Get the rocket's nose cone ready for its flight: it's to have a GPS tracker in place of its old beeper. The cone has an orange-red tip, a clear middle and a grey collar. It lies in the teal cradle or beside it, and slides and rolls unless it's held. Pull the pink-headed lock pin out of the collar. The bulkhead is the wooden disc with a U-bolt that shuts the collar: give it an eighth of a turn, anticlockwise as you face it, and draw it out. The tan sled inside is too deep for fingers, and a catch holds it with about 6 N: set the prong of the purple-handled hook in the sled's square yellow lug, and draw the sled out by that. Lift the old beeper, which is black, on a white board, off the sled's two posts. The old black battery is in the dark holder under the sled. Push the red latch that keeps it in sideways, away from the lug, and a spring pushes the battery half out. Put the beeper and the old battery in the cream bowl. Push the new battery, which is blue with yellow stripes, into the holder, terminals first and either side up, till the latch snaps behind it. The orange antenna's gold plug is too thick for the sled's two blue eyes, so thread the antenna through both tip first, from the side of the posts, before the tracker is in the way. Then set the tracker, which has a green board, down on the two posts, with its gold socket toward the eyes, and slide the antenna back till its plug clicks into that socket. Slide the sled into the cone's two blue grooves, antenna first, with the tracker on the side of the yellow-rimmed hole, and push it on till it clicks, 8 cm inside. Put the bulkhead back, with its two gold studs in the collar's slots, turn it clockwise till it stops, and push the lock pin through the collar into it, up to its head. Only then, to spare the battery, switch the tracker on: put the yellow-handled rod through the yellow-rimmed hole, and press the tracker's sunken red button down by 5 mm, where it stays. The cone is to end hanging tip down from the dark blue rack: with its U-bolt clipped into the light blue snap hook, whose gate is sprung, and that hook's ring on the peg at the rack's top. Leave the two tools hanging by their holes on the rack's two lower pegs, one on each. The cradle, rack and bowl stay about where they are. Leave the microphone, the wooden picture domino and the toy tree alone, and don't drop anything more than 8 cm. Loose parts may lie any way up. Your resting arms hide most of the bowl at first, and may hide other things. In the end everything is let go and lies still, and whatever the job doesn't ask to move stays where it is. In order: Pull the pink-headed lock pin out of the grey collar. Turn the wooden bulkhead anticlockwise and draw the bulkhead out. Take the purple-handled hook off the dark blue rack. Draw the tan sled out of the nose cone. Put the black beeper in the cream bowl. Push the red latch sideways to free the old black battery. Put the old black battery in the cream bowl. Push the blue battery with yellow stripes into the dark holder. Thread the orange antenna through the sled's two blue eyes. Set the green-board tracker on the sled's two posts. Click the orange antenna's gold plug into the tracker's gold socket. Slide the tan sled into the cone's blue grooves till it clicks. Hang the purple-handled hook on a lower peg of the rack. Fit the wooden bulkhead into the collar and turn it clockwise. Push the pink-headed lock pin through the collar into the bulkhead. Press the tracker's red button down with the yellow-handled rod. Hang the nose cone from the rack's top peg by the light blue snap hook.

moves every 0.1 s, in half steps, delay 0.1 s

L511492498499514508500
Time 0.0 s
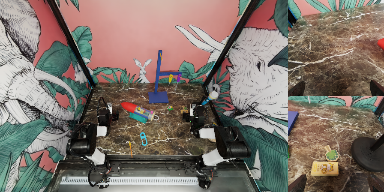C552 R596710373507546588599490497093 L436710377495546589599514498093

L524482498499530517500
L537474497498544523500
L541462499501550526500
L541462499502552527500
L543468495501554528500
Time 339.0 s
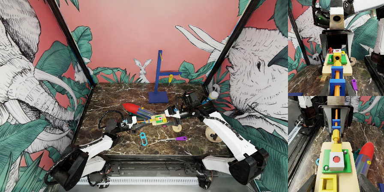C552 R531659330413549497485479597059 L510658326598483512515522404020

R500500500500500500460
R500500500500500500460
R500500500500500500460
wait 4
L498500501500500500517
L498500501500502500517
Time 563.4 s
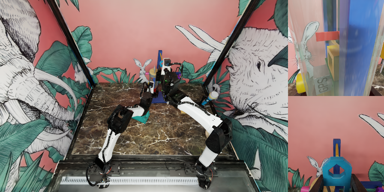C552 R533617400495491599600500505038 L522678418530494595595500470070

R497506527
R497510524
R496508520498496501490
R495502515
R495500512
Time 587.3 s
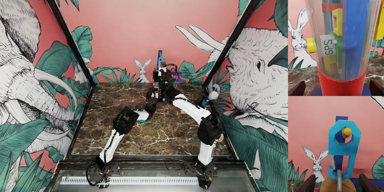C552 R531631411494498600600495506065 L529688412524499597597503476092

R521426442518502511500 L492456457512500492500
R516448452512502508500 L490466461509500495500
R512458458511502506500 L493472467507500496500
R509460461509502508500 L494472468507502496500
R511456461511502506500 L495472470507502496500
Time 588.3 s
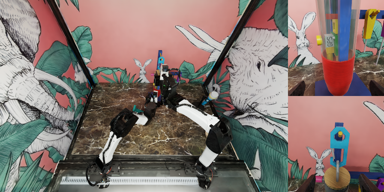C552 R533628400494496600600497506065 L528687402525496597597501475092

R511452480512502508500 L497472487507500496500
R511454480511500506500 L497474487506500498500
R511454480509500508500 L497474487506502498500
R511456482509500508500 L498476489
R505468488508500506500 L499482493
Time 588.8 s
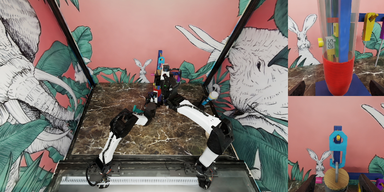C552 R533625398494493600600498505065 L527685401525495597597500475092

R502484496 L502494496
L502504499
R497506503 L502508499
R498506504 L501506502
R498506504 L501506502
R498506504 L501506502
R498506504 L501506502
R498506504 L501506502
R497506503 L501506502
R497506503 L501506502
R497504503 L501506502
R497504503 L501506502
R497504503 L501504502
R497504503 L501504502
R498504501 L501504502
R498504501 L501504502
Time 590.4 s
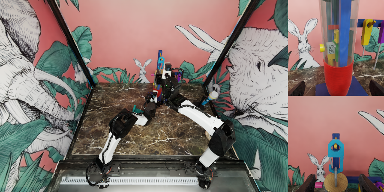C552 R534622397495490599600501505065 L527682400525493597597500475092

hold
hold
hold
hold
hold
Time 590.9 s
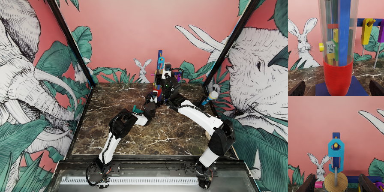C552 R534622397495490599600500505065 L527683400525493597597500475092

hold
hold
hold
hold
hold
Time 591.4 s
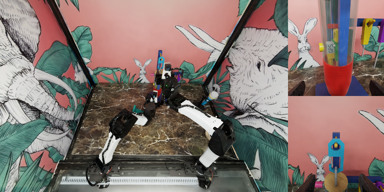C552 R534622397495490599600500505065 L527683400525493597597500475092

hold
hold
hold
hold
hold
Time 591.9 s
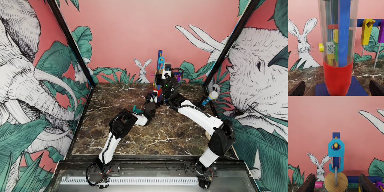C552 R534622397495490599600500505065 L527683400525493597597500475092

done
